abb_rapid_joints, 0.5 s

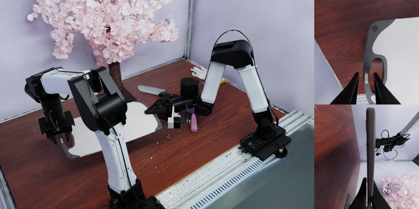R joints 36 117 36 80 -41 -90, 282 50 128, 21 98 -2, 2 2 100, 7. L joints 12 100 82 -67 4 23, 339 366 129, 10 -3 -99, -20 -98 1, 33. Camera -429 535 788, 65 -48 -58, -60 -80 0
T_ROB_R: MoveAbsJ [36.5,117.3,35.7,79.8,-40.8,-90.1], vmax, fine, tool0;
T_ROB_R: g_MoveTo 6.8;
T_ROB_L: MoveAbsJ [11.9,100.2,82.4,-66.5,4.1,23.0], vmax, fine, tool0;
T_ROB_L: g_MoveTo 33.2;

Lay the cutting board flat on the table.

T_ROB_R: g_MoveTo 0.0;
T_ROB_L: MoveAbsJ [12.3,98.6,79.5,-64.2,4.9,22.6], vmax, fine, tool0;
T_ROB_L: g_MoveTo 0.0;
